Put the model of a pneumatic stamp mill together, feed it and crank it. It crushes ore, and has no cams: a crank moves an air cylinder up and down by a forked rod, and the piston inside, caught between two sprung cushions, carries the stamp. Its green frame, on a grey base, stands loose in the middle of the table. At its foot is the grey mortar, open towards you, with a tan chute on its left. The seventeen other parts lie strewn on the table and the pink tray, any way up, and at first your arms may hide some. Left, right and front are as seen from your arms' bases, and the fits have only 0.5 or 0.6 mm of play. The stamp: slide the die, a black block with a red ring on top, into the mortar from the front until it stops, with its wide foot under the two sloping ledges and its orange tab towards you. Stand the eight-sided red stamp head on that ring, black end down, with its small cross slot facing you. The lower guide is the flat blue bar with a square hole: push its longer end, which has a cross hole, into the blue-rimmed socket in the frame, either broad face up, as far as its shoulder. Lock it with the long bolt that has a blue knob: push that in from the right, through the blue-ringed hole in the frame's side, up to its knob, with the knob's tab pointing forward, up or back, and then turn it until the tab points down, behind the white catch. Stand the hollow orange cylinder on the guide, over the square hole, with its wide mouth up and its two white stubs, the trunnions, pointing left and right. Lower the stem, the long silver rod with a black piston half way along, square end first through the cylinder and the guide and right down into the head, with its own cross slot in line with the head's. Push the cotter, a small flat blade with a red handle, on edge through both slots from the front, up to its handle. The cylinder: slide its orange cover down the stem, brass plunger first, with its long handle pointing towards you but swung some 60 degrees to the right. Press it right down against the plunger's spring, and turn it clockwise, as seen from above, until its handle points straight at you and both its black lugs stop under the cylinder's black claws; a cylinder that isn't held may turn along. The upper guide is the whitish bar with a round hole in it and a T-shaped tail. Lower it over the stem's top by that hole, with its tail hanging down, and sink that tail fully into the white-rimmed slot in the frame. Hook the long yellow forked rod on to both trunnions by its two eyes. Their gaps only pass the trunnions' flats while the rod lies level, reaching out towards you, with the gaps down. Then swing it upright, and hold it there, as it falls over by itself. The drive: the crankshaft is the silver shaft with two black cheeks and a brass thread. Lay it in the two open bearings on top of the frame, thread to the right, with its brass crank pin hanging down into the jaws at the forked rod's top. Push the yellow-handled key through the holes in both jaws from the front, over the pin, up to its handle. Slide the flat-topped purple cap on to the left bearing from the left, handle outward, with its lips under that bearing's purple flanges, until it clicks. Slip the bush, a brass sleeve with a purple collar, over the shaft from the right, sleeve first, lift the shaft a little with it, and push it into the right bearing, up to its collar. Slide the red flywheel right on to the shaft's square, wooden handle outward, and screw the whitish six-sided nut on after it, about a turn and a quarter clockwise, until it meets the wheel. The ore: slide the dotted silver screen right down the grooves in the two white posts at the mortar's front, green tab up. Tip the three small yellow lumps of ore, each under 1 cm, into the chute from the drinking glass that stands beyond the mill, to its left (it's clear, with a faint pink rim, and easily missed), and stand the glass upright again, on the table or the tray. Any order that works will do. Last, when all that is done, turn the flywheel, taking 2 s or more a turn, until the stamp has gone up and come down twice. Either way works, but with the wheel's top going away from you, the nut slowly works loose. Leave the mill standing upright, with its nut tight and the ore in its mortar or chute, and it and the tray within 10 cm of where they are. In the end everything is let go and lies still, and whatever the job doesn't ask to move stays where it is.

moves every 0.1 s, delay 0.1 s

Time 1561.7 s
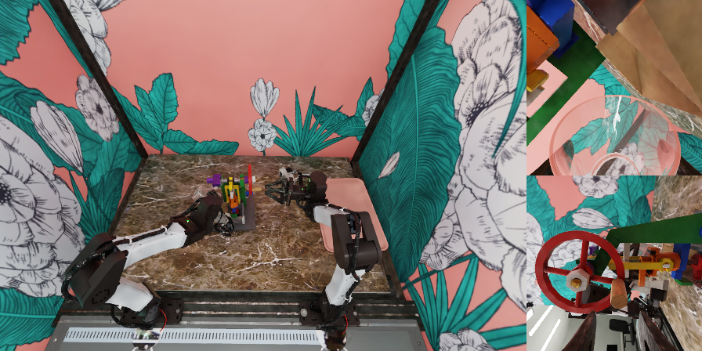C551 R503671373401504510504600505038 L447697369481546587439564453079

L496509494490503471500
L499509494489504470500
L502504498492505469500
L506498500495505467500
L508496500496506466500
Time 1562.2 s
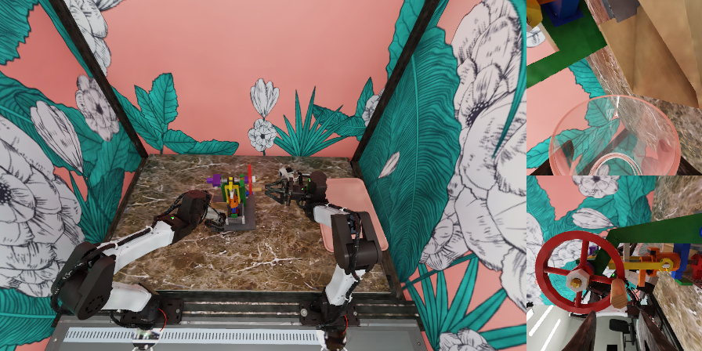C551 R503671373401504510504600505038 L442699370495557582461575446079

L509494501497506465500
L509493502496506465500
L510492501495506466500
L511493500495506468500
L512495498495506470500
